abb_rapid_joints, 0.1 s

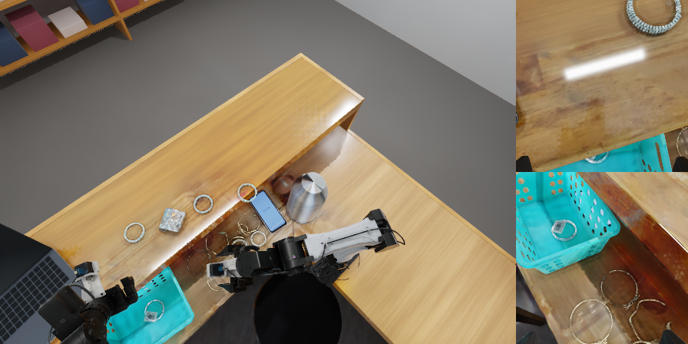R joints 62 77 71 -32 9 -1, 213 35 262, 50 62 -61, 82 -57 10, 79. L joints 1 89 103 -73 12 14, 365 284 297, 51 -19 -84, -29 -96 3, 95. Camera 68 21 1092, 34 -30 -89, -67 -75 0
T_ROB_R: MoveAbsJ [62.4,77.4,71.2,-31.6,9.4,-0.7], vmax, fine, tool0;
T_ROB_R: g_MoveTo 78.5;
T_ROB_L: MoveAbsJ [1.4,89.4,103.4,-73.0,11.7,14.5], vmax, fine, tool0;
T_ROB_L: g_MoveTo 94.6;

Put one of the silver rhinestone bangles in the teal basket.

T_ROB_R: MoveAbsJ [61.7,70.6,69.4,-37.0,11.9,2.3], vmax, fine, tool0;
T_ROB_R: g_MoveTo 79.3;
T_ROB_L: MoveAbsJ [-0.7,93.9,107.2,-69.5,15.2,17.9], vmax, fine, tool0;
T_ROB_L: g_MoveTo 88.8;
